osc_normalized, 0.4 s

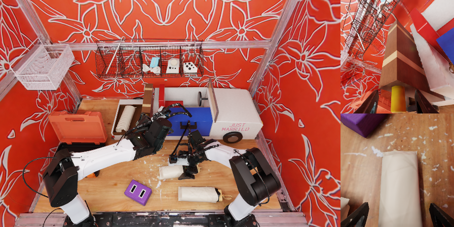R 225 -88 38, -9 61 -79, 99 14 -1, 87. L 383 61 247, 93 28 -25, -1 -64 -77, 50. Camera -127 -54 874, 65 1 -76, 0 -100 -1

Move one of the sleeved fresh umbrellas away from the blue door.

[-0.003, 0.002, -0.031, 0.002, -0.002, 0.002, -0.90, -0.001, -0.006, 0.001, 0.000, 0.000, 0.000, -0.09]
